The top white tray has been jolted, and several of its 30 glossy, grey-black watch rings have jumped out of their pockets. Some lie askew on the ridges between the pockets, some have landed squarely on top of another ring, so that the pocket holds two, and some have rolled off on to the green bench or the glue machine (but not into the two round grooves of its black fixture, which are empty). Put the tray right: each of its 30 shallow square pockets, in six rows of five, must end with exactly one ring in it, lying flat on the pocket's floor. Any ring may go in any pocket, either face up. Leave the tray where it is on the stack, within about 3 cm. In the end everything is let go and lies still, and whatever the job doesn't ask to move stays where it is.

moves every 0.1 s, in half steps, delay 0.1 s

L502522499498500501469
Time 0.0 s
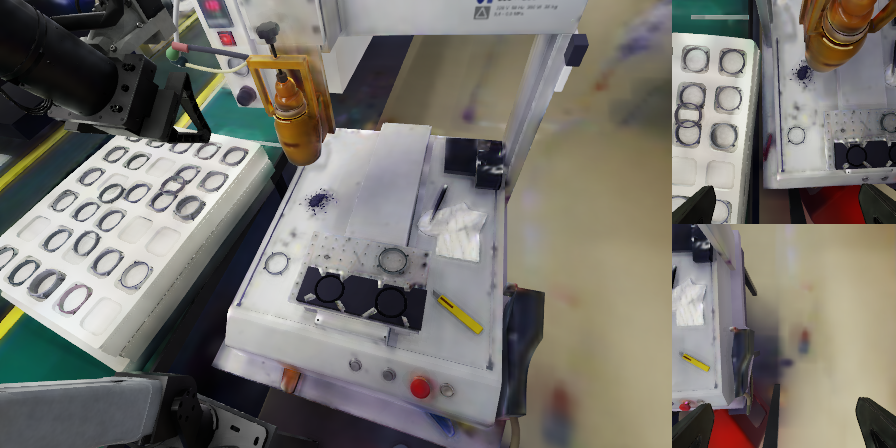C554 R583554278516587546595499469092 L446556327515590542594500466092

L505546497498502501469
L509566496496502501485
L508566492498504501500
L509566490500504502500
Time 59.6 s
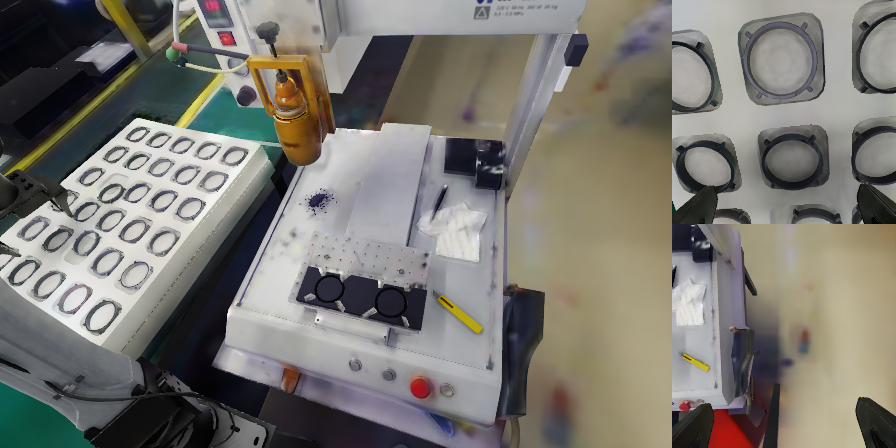C554 R583554278516587546595499469092 L365596326487599502555506583090

L533458500508516494500
L534466496504516493500
L537474491502516490500
L530474497505514495500
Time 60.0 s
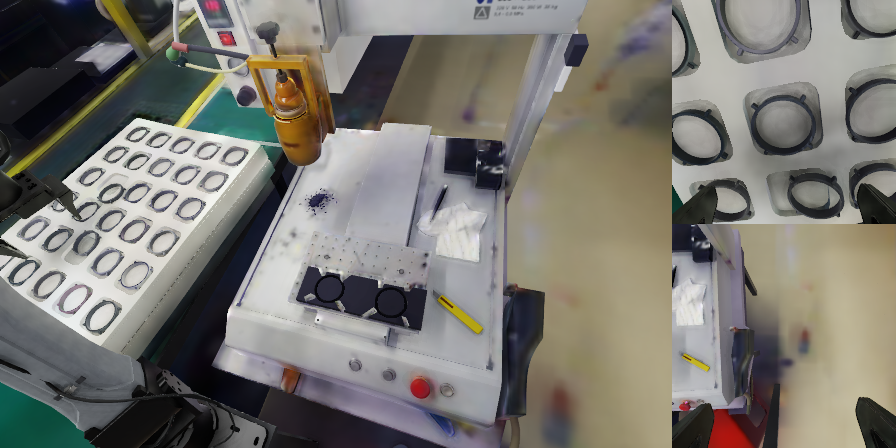C554 R583554278516587546595499469092 L370595325493600499560505580090

L526480496505512495500
L527484492503510495500
L525486492501510494500
L522486493503510495500
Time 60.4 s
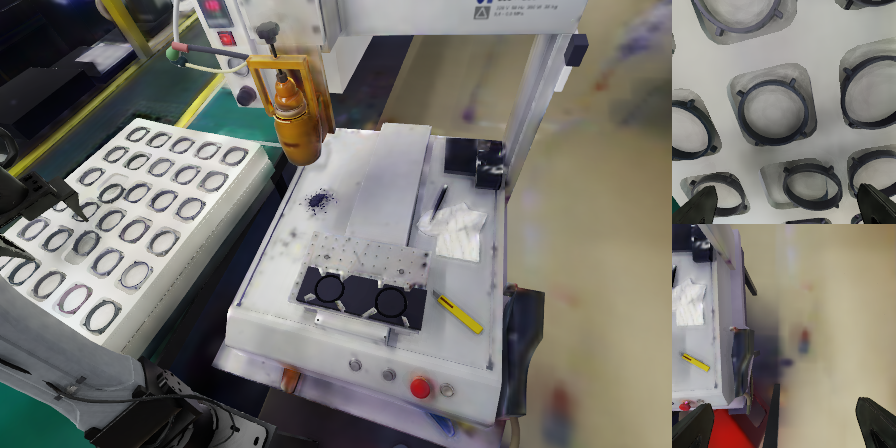C554 R583554278516587546595499469092 L372597324496600498562504578090

L522486493503510495500
L522488493504510493500
L522488493503510495500
L517484496505508495500
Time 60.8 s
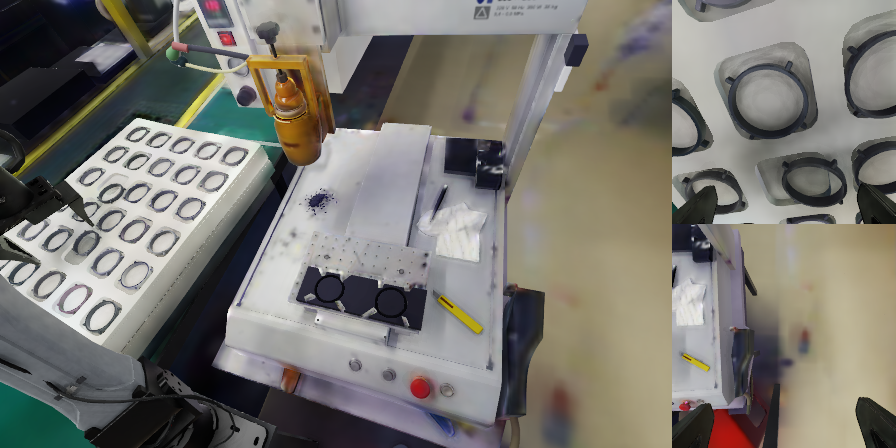C554 R583554278516587546595499469092 L374598323499600496564504577090

L513480499505506497500
L510478501506506500500
L508478502506506500500
L508478502508506500500
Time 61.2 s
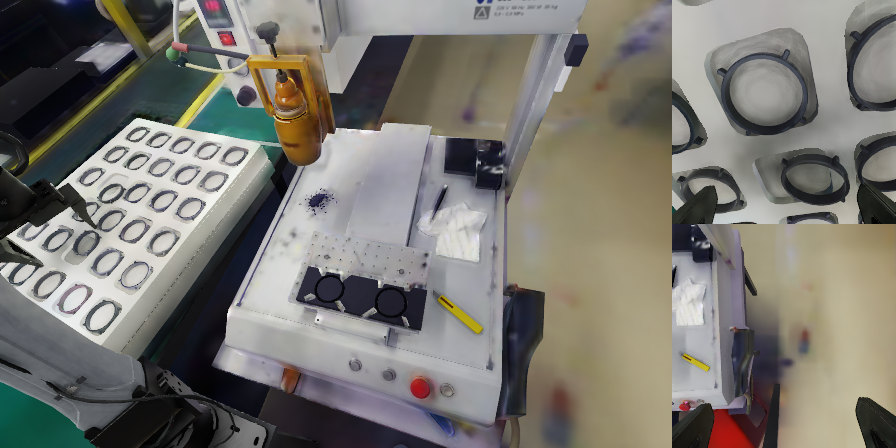C554 R583554278516587546595499469092 L375599322500600495565504576090

L507478504508504500500
L506478501506504501500
L506482501
L501490502
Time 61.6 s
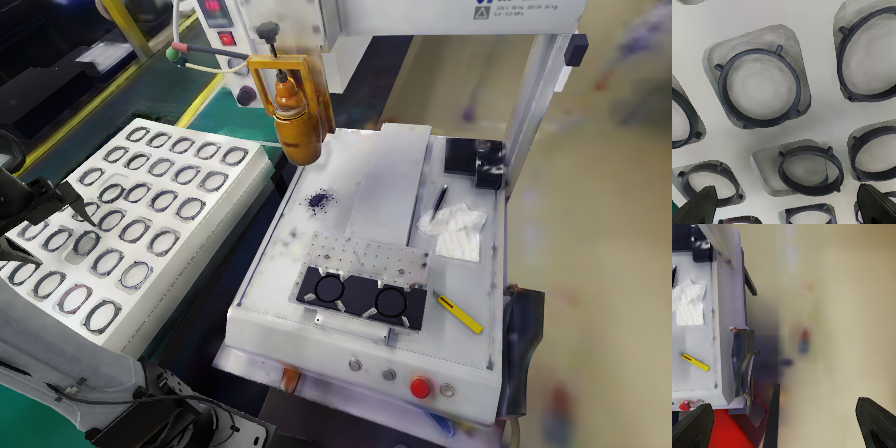C554 R583554278516587546595499469092 L376597322500600497566502575090

L500494502
L500496502
hold
L498498501
L498498501
L498498501
L498498501
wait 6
L500506502
L500512500
L502518499
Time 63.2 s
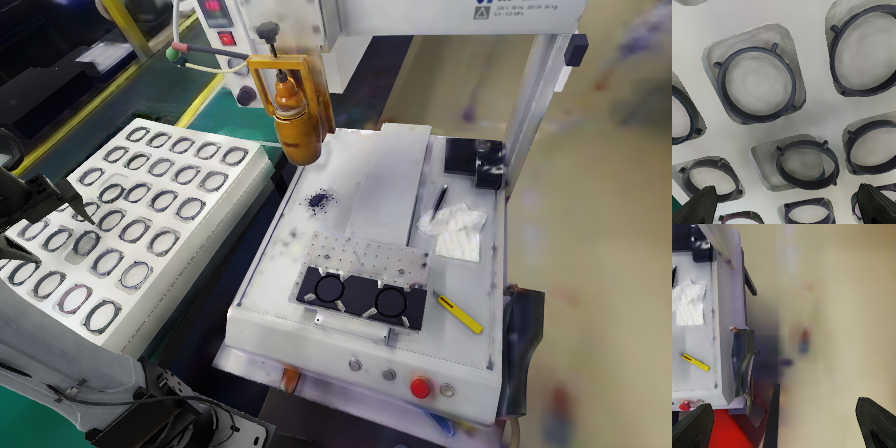C554 R583554278516587546595499469092 L376596323500600498567502574090

L503524497
L508530494
L511534490
L511530490497500495500
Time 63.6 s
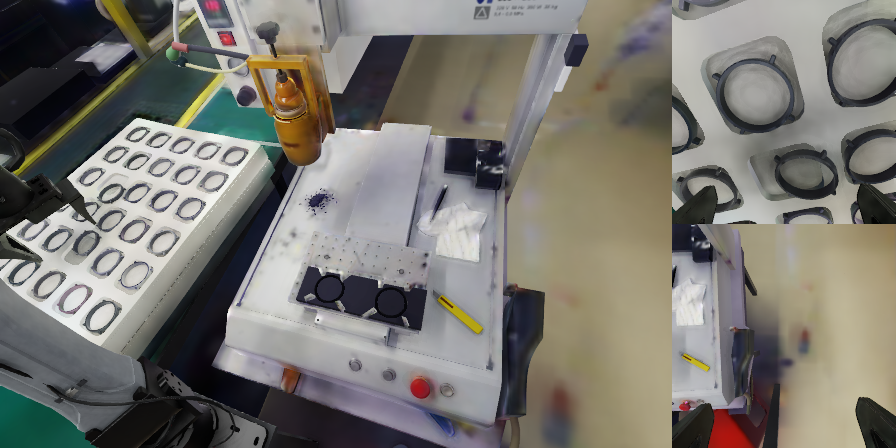C554 R583554278516587546595499469092 L375598324499600499567501574090

L509524490497500495500
L508518492
L508516492
L508516492
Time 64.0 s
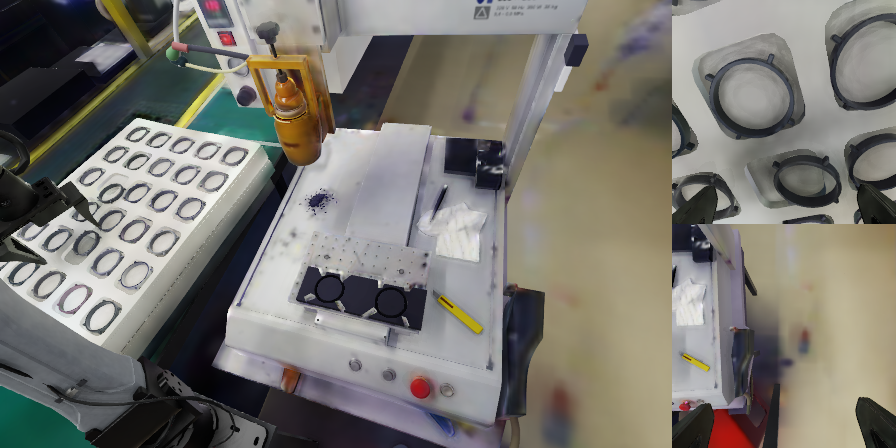C554 R583554278516587546595499469092 L375599323499600499567501574090

L508516492
L506512493
L503508495
L502504499
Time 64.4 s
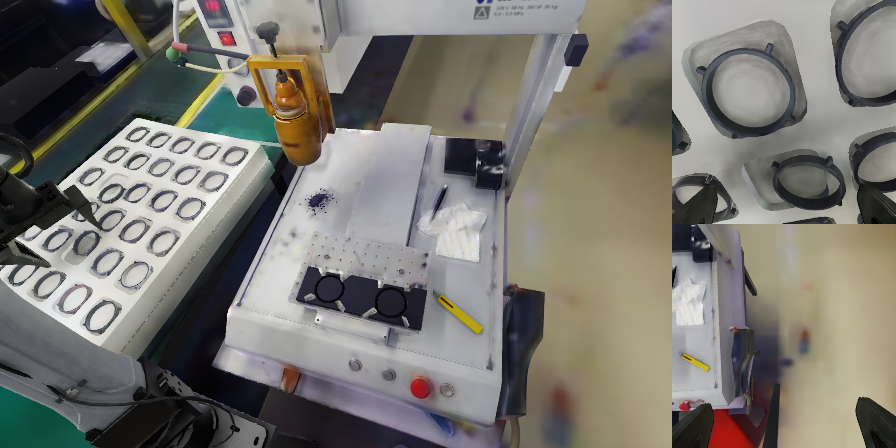C554 R583554278516587546595499469092 L376600323500600498567501574090

hold
hold
hold
L500500500500500500460
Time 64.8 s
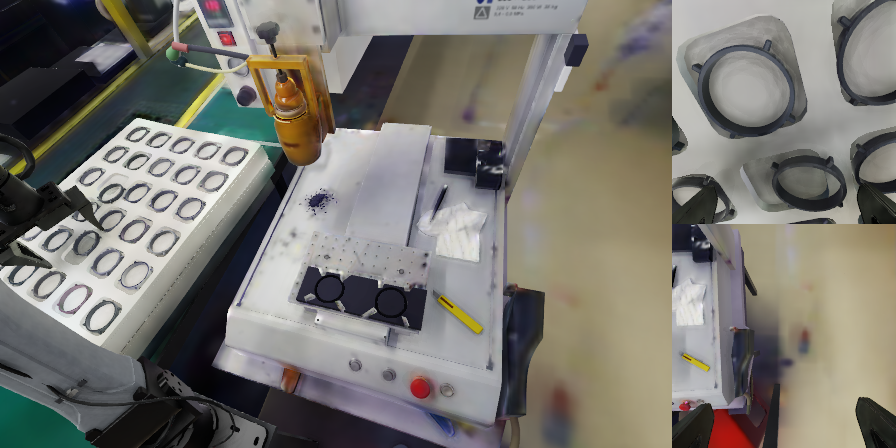C554 R583554278516587546595499469092 L376601322501600498567501574090

L500500500500500500460
L500500500500500500476
L500500500500500500494
hold
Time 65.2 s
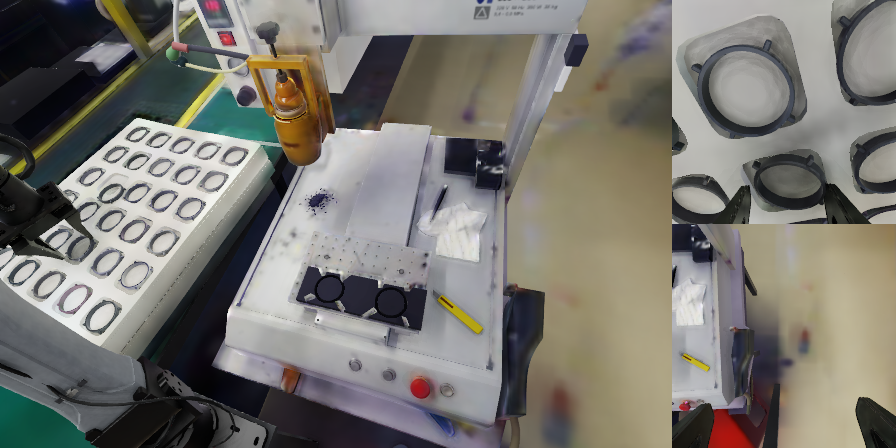C554 R583554278516587546595499469092 L376601322501600498567501574047

hold
hold
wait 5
L500500500500500500492
L500500500498500500492
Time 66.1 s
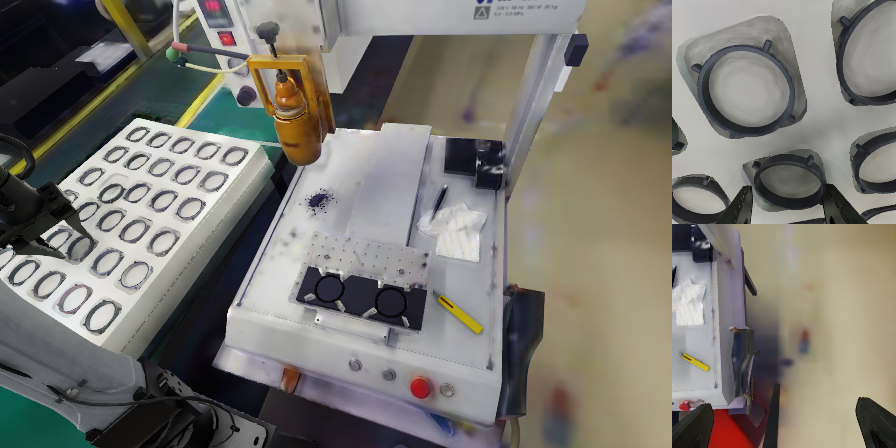C554 R583554278516587546595499469092 L376601322501600498567501574044

hold
hold
hold
hold
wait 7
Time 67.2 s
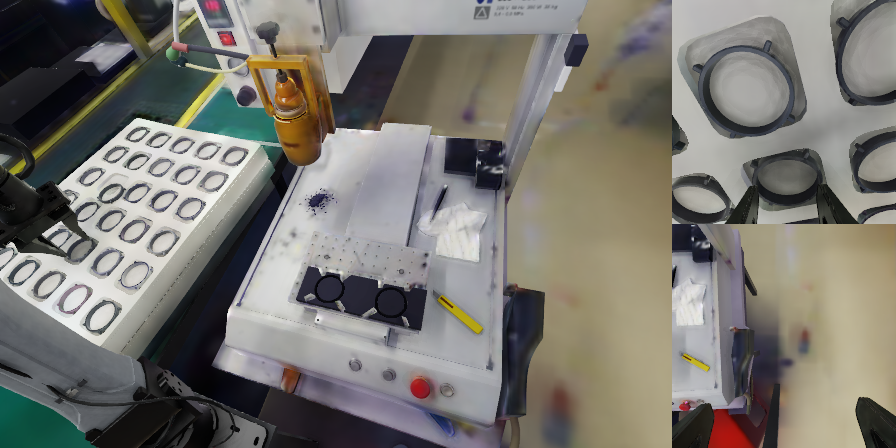C554 R583554278516587546595499469092 L376600323500600498567501574039

hold
L500504500
L500504500
L500504500
L500504500
L500504500
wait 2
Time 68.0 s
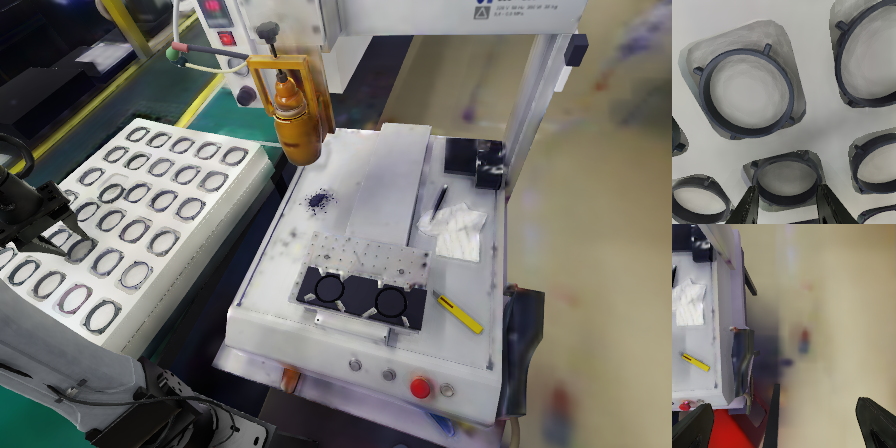C554 R583554278516587546595499469092 L376600323500600498567501574039

hold
hold
L500500500500500500522
L500500500500500500522
L500500500500500500511
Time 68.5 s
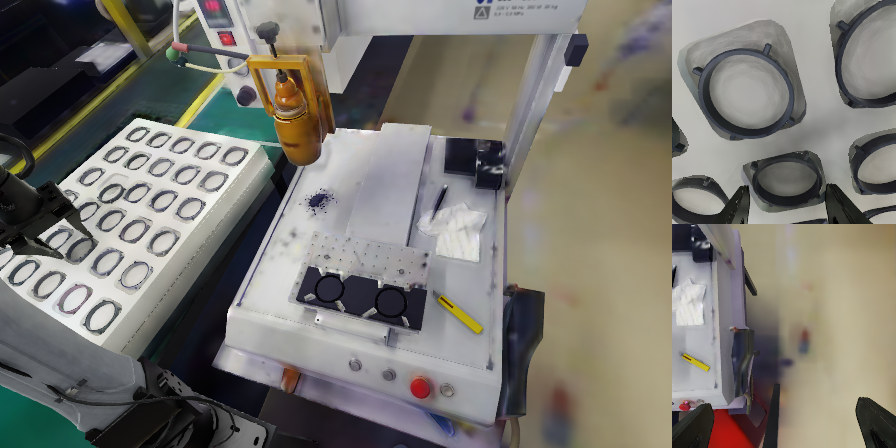C554 R583554278516587546595499469092 L376600323501600498567501574060

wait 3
L495488505503500503500
L489476510507500506500
L494462507503500503500
L502454499
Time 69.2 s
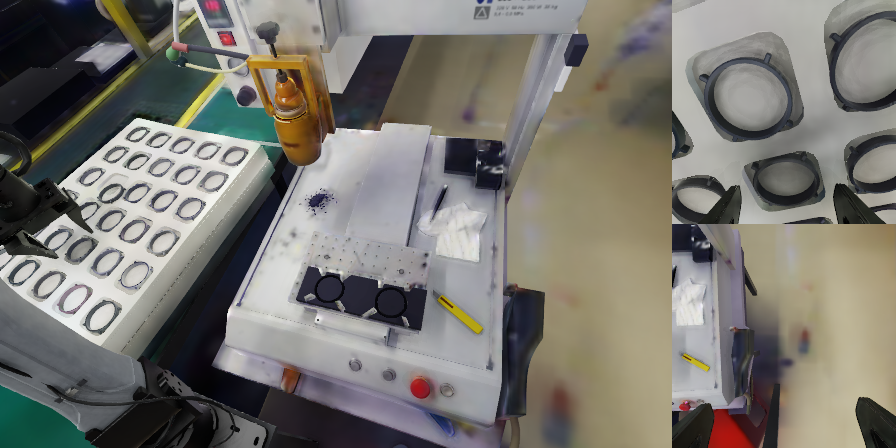C554 R583554278516587546595499469092 L375599323500600499567501574060

L501464521503494503500
L501478546505488505500
L499484568506480508500
L500488574506476510500
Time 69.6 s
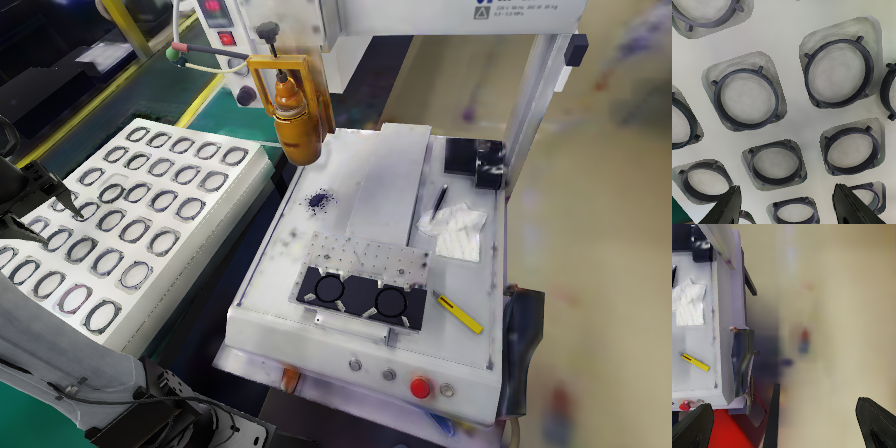C554 R583554278516587546595499469092 L376592330497600502565500576060

L497486576507472512500
L496486571507470512500
L495490544504476509500
L496500538502476509500
